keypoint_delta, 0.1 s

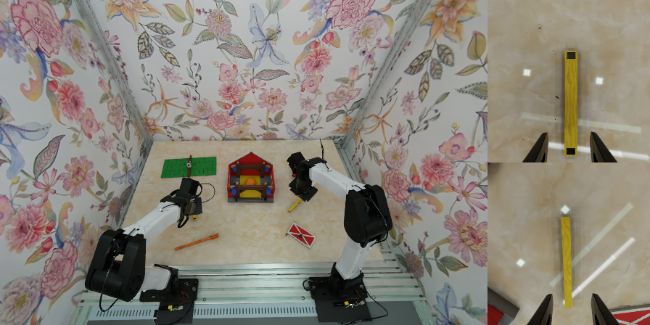R 264 791 479, 15 98 13, 68 -1 -73, 34. L -218 808 431, -7 88 47, 99 0 14, 35. Camera 872, 1 76 65, 100 -1 0

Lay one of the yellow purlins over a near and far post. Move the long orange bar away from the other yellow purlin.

R500506502496501494491502502 L500500500505500501496500500
